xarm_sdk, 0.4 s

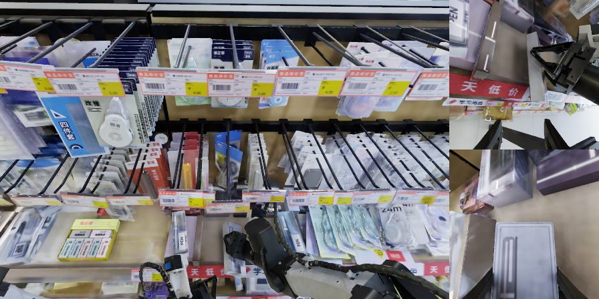R 244 -72 43, 62 43 -66, -2 -83 -56, 58. L 116 11 89, 73 -43 -54, -3 -80 59, 44. Camera -94 -14 749, 72 -5 -69, -5 -100 1
right.set_servo_cartesian([243.7, -72.2, 43.2, -139.8, -30.7, -24.5])
right.set_gripper_position(533)
left.set_servo_cartesian([116.4, 11.5, 88.5, 132.0, -36.9, 31.4])
left.set_gripper_position(400)

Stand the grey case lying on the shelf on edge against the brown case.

right.set_servo_cartesian([244.3, -50.8, 57.6, -128.5, -26.9, -32.2])
right.set_gripper_position(439)
left.set_servo_cartesian([113.0, 0.3, 92.5, 124.1, -31.3, 36.5])
left.set_gripper_position(521)
